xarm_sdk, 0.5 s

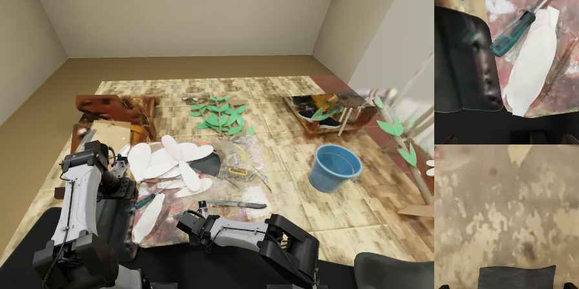R 212 66 10, 35 9 -93, 18 -98 -3, 82. L 274 356 192, 12 -1 -99, -2 -100 1, 76. Camera -48 12 838, 66 1 -75, 1 -100 0
right.set_servo_cartesian([211.8, 65.8, 9.6, -178.2, -20.9, 9.5])
right.set_gripper_position(735)
left.set_servo_cartesian([274.3, 355.5, 192.3, 179.4, -6.9, -1.0])
left.set_gripper_position(687)

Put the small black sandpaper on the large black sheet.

right.set_servo_cartesian([203.6, 52.3, -10.0, -179.8, -17.5, 10.6])
right.set_gripper_position(693)
left.set_servo_cartesian([274.1, 355.4, 192.3, 179.3, -6.8, -1.0])
left.set_gripper_position(684)
